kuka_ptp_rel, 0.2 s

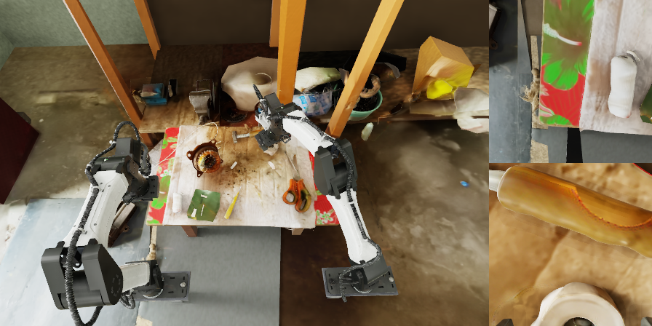R joints 25 146 130 -57 -1 -5, 507 -72 30, 24 14 -96, 50 -86 0, 78. L joints 4 75 59 -64 0 0, 246 326 134, 17 1 -99, 6 -100 0, 14. Camera -114 24 916, 51 0 -86, -2 -100 -2

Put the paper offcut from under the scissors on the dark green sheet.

R: PTP_REL {A1 0.02, A2 0.29, A3 2.87, A4 -2.29, A5 0.01, A6 0.04}
R: GRIP(77.8)
L: GRIP(13.4)
